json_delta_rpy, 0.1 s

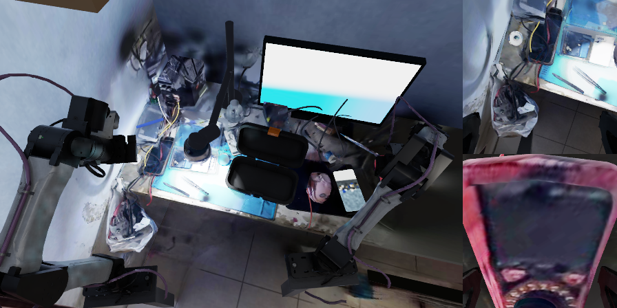R 284 -635 31, 0 1 -100, -17 -99 -1, 89. L 277 249 320, 48 -2 -88, 0 -100 2, 90. Camera -136 -35 937, 53 -3 -85, -8 -100 -2

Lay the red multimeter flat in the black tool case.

{"right": {"grip": 0.55}}
